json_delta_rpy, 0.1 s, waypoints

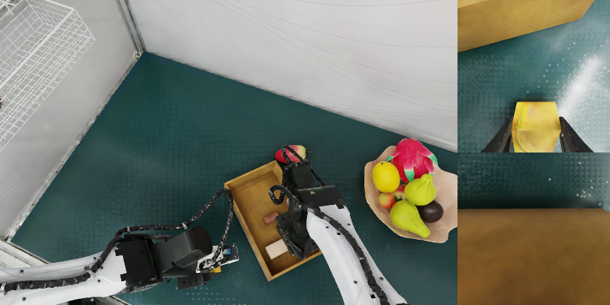R 325 -92 27, -13 3 -99, -66 -75 7, 30. L 206 67 34, 25 -40 -88, -84 -53 0, 47. Camera 158 -15 774, 41 19 -89, 39 -92 -2

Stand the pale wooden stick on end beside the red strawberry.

{"right": {"position": {"x": 9.4, "y": -1.0, "z": 74.8}, "rotation": {"roll": 1.4, "pitch": -3.3, "yaw": -0.6}, "grip": 0.27}, "left": {"position": {"x": 17.7, "y": 12.1, "z": 58.6}, "rotation": {"roll": -0.4, "pitch": 0.1, "yaw": -0.3}, "grip": 0.47}}
